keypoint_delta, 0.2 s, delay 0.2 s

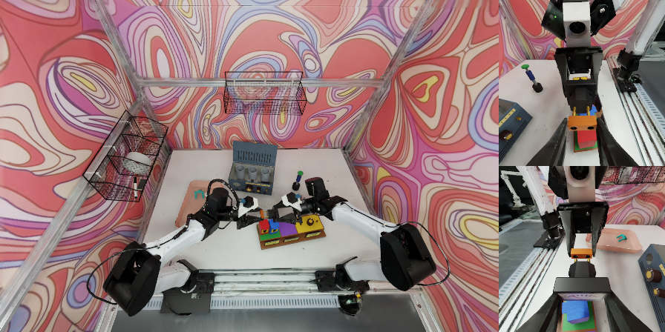R 111 711 335, -95 29 -12, -12 1 99, 52. L 39 700 326, 95 28 10, 10 2 -99, 33. Camera 886, 0 77 64, 100 0 0

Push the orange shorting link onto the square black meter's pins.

R500500500498500515502499484 L503501500498500517501500486
